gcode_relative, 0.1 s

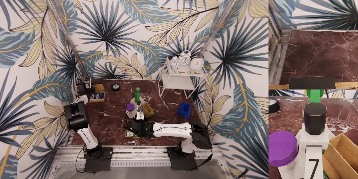R 237 8 169, 90 2 -43, 3 -100 1, 20. L 522 442 139, 87 0 -49, 1 -100 2, 5. Camera -94 68 887, 62 -3 -79, -1 -100 3

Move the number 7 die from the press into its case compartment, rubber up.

T1 G91 G1 X0.0 Y0.0 Z0.0 A0.0 B0.0 C0.0 S5.7
T2 G91 G1 X3.2 Y0.3 Z0.3 A0.0 B0.0 C0.0 S4.3
